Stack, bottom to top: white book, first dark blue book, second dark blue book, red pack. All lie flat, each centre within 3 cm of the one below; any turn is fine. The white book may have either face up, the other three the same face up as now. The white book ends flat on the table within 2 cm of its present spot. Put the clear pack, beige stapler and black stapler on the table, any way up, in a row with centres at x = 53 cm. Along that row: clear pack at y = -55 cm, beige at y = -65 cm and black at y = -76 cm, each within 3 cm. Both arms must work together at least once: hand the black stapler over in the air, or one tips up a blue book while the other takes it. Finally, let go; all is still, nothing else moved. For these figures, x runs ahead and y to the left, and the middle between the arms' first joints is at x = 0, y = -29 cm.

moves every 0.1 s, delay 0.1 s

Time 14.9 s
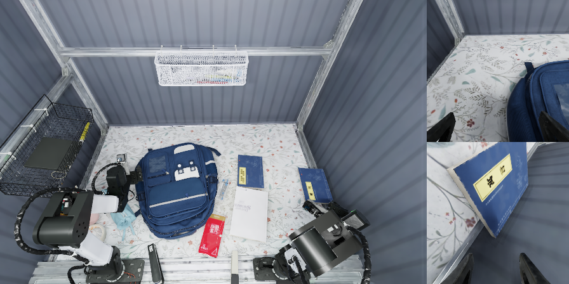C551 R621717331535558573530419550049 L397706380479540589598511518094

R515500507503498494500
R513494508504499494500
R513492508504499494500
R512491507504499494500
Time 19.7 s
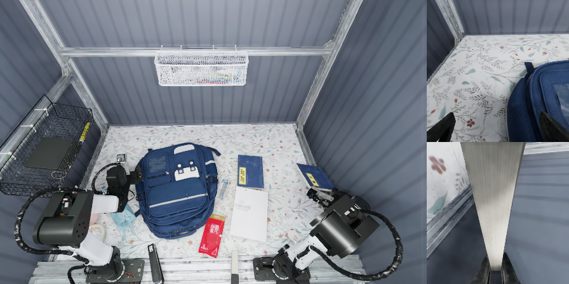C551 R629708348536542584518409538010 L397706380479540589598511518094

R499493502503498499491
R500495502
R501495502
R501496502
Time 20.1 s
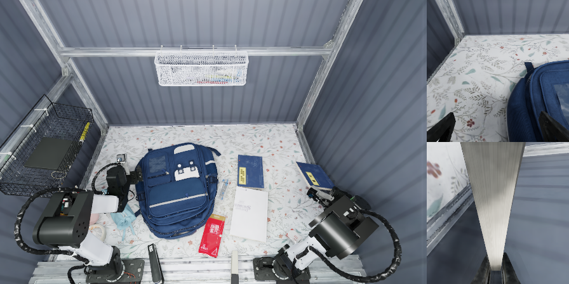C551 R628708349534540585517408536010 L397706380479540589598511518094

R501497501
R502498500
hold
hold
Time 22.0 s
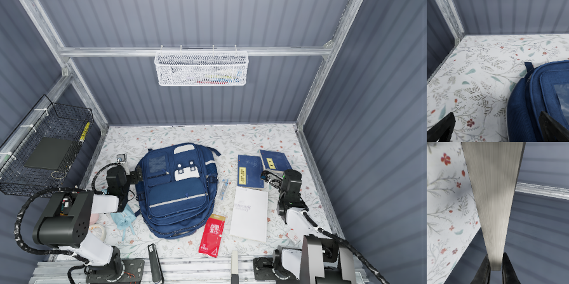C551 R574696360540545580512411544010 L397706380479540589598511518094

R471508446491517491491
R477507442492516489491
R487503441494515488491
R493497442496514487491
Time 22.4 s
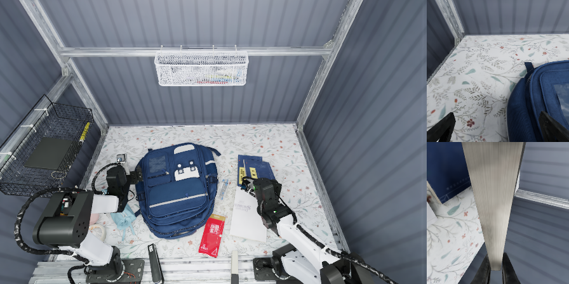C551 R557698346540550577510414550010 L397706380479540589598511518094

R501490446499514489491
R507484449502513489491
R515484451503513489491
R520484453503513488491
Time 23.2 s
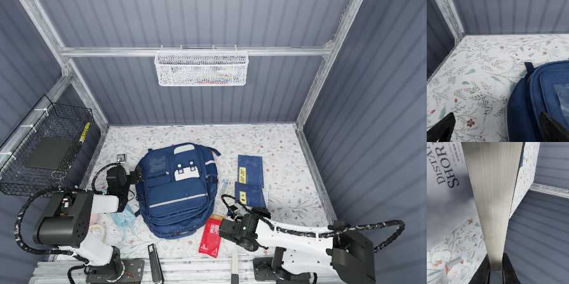C551 R546698319543555571519417553010 L397706380479540589598511518094

R512485481505499487491
R507485492505494486491
R509484499504495485491
R510484502504495484491
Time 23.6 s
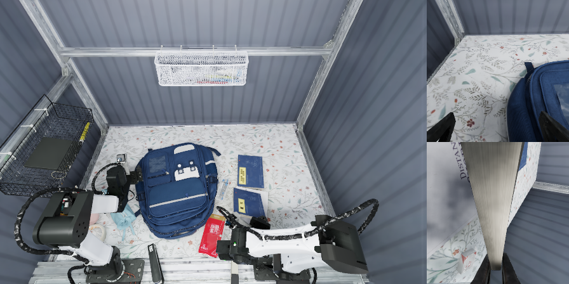C551 R544699314541556572521417552010 L397706380479540589598511518094

R512483504504496484491
R512483504503496483491
R513483504503495483491
R513483504503495483491
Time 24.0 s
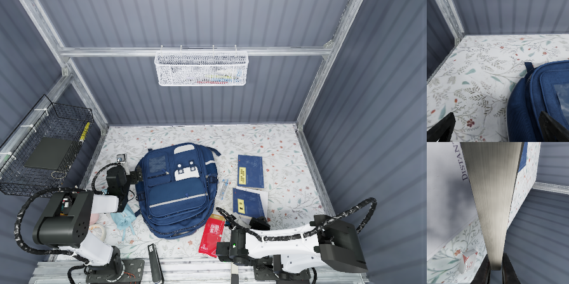C551 R544699314542555572521417552010 L397706380479540589598511518094

R513483504503496484491
R512484505503496485491
R510485505504496488491
R508487504503497490491
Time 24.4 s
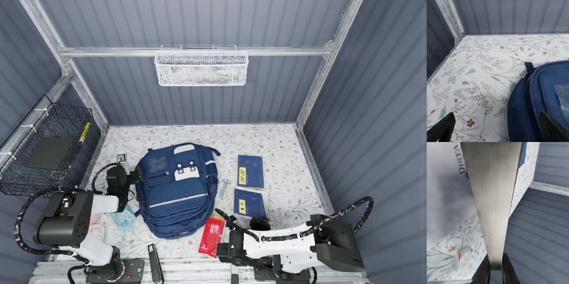C551 R546697314544552573514415551010 L397706380479540589598511518094

R507490503502498492491
R505494501501499495491
R503497500
R502499500
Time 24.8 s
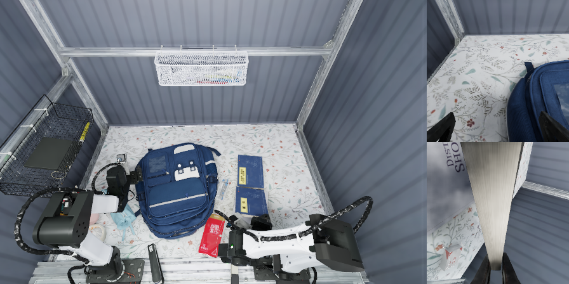C551 R547695315546547575507413550010 L397706380479540589598511518094

hold
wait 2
R497506499499500503491
R495512499499500504491
R494521497497501505491
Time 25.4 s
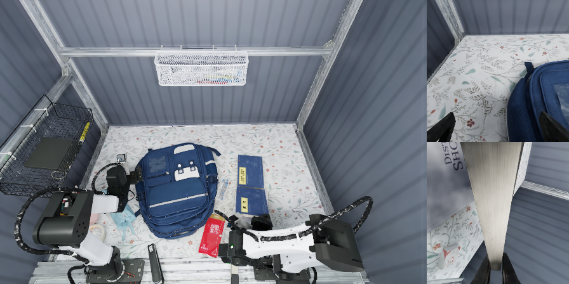C551 R547695315545547576508413549010 L397706380479540589598511518094

R495529495495501504491
R497536491490500503514
R498539486486500502500
R496541484483500503500
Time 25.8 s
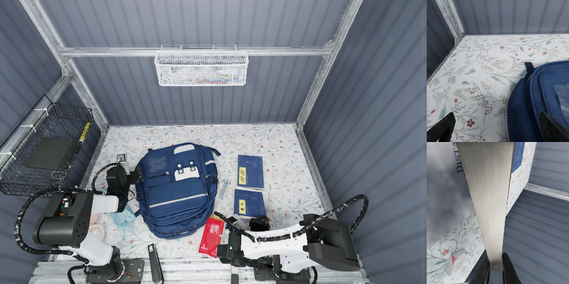C551 R546701315544550575509415552022 L397706380479540589598511518094

R496542482480500503491
R496542483480500503493
R496541484480500502500
R498538487481500502500
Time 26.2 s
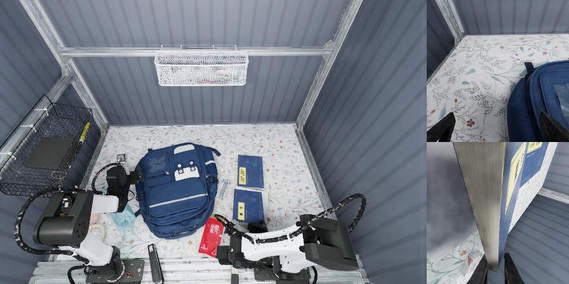C551 R544709312542560569509422562015 L397706380479540589598511518094

R499536488482500501500
R502530489484501501500
R503526489486501500500
R504521490489502500515
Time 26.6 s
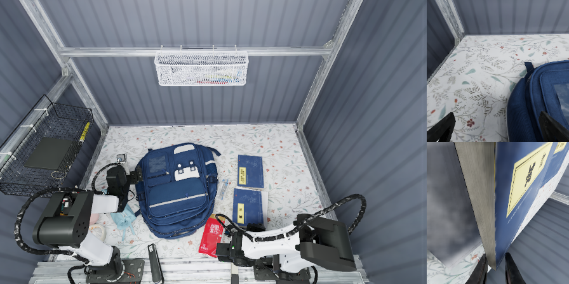C551 R545715311542565563508428569020 L397706380479540589598511518094

R504517489491502500515
R503514490492502500509
R503512491492502500500
R503512491493502501500
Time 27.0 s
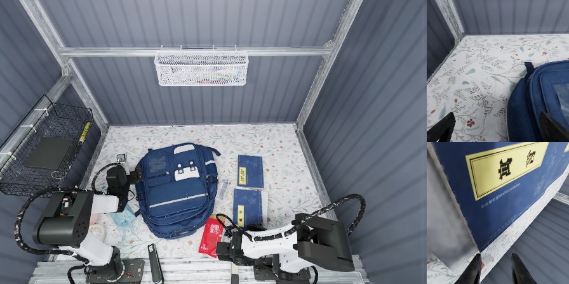C551 R545716311543565562508429570032 L397706379479540589598511518094

R503512491493502501500
R503512491493502501500
R503512491493502501500
R502511492493501501500
R501508494495501500500
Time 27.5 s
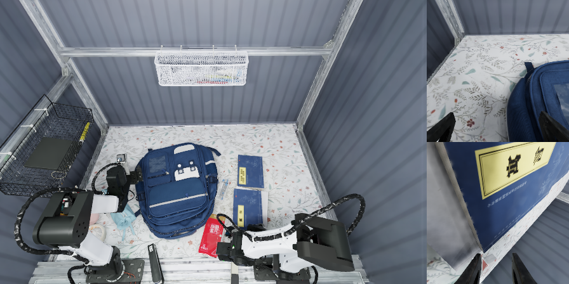C551 R546717310543568560509431572032 L397706379479540589598511518094

R500505496496500500500
R500503498
hold
hold
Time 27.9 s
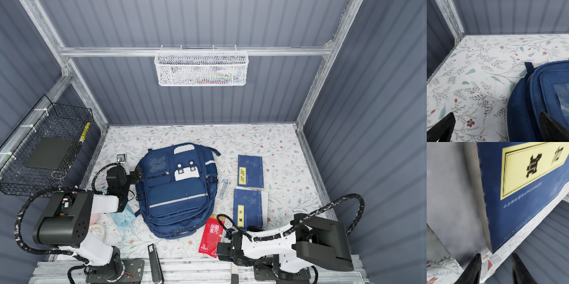C551 R546719308543570557509434574032 L397706379479540589598511518094

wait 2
R504496497501502499500
R506494493501503497500
R506485492502506497500
R504477492503508497500
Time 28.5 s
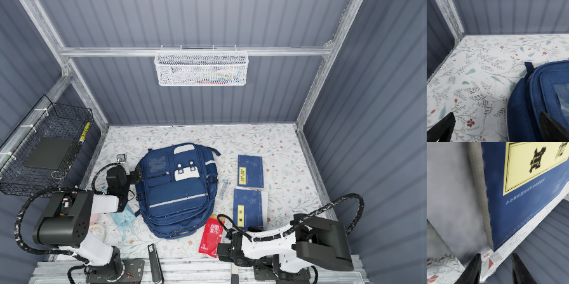C551 R547718307545569556509434574032 L397706379479540589598511518094

R495470502507518504500
R490466510511526509500
R485470520514538513500
R484475526516546516500
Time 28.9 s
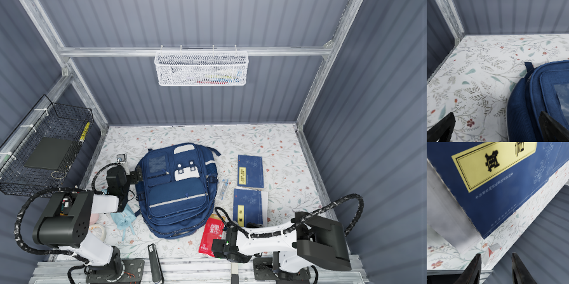C551 R542710310551570550531430565032 L397706379479540589598511518094

R482481529517550517540
R481485529517550517540
R480489530516550517525
R481492531516551517506
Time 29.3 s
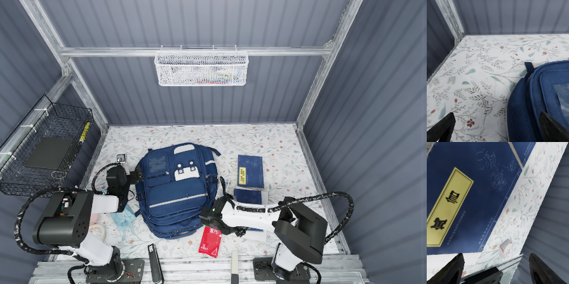C551 R535706322560573532569432527073 L397706379479540589598511518094

R481495534515552517500
R480497535515552516500
R479501538515552516500
R479503540515552516500
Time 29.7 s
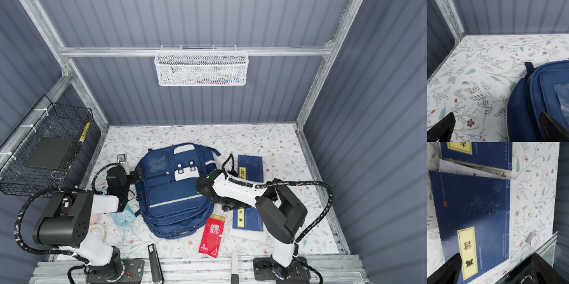C551 R529705336557581512581446477076 L397706379479540589598511518094

R480506543515552516500
R481507546514553516500
R482510549514553516500
R483512551514553517500
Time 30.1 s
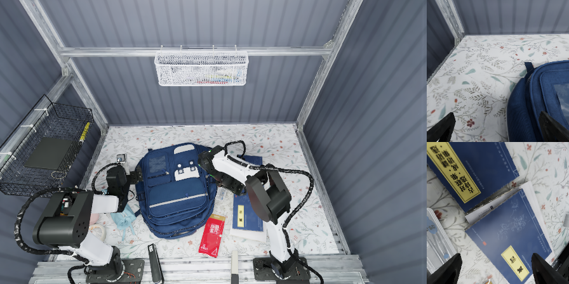C551 R523708357542591497560470426076 L397706379479540589598511518094

R486514554514552517500
R487516558514552517500
R490517560513548516500
R493518560513545515500
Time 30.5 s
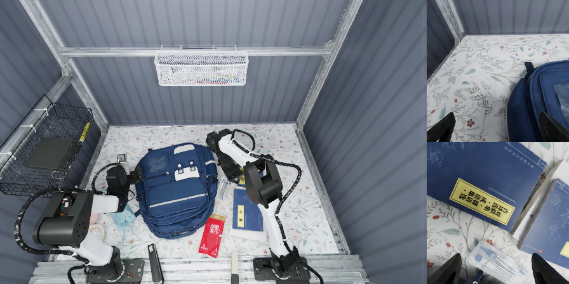C551 R522713375526596494524488404076 L397706379479540589598511518094

R496512547511531511500
R497505535509520507500
R496499520506510504500
R494498511504505502500
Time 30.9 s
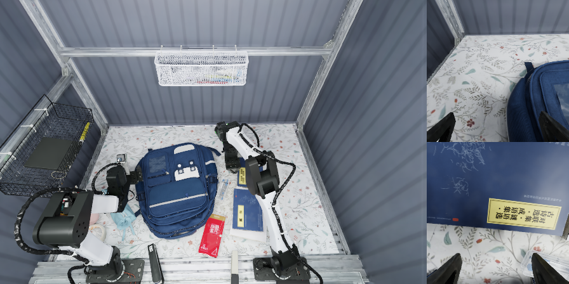C551 R524716387517599498499498400076 L397706379479540589598511518094

R494499504502503501500
R495501503
R495501503
R495501503
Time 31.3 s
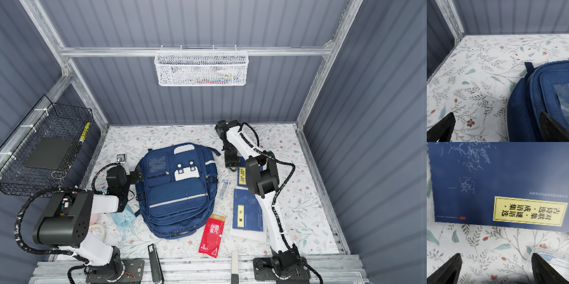C551 R523716388517599498497499400076 L397706379479540589598511518093

R496501502
R496500501
R497499500
R498499500
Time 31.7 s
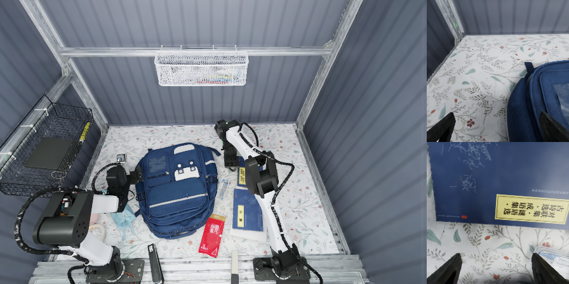C551 R522716389516599499496500400076 L397706379479540589598511518093

hold
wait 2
R500503504502500501500
R500506509505499502500
R501515509505500502500
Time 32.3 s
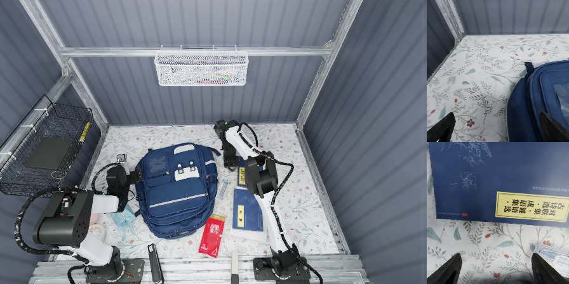C551 R522716389516599500496500400076 L397706379479540589598511518093

R504521506504500502500
R504521504503500502500
R503520503503499501500
R503512502502499501500
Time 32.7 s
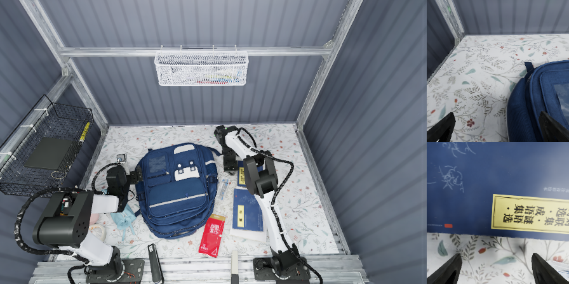C551 R522726388516599498496499400076 L397706379479540589598511518093

R504508499501499500500
R505506498
R505506497
R505503498
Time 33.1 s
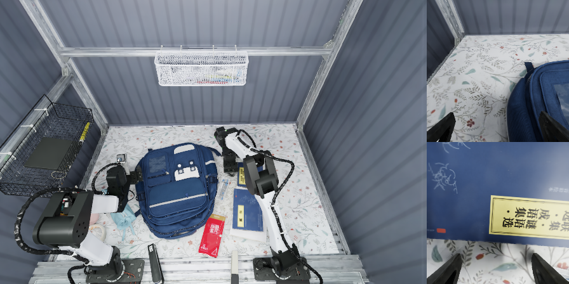C551 R522726387516599499496500400076 L397706379479540589598511518093

R505500498
R505500498
R505500499
R505500499
R504500499
R504500499
R504500499
R504500499
R504500499
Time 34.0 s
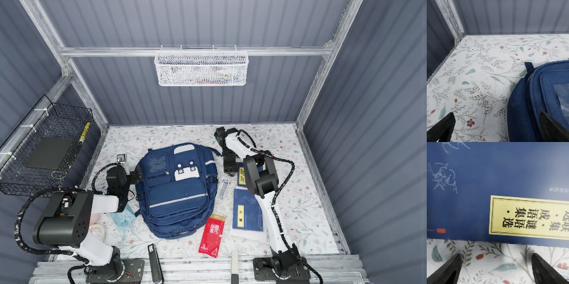C551 R522726387516599499497500400076 L397706379479540589598511518093

R504500499
R503500500
R503500500
R502500500
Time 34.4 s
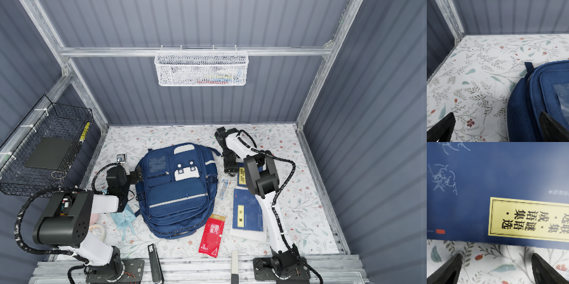C551 R522726387515599499498500400076 L397706379479540589598511518093

R502500500
R502500500
R502500500
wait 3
R504499502
R507498504501499500500
R516497505
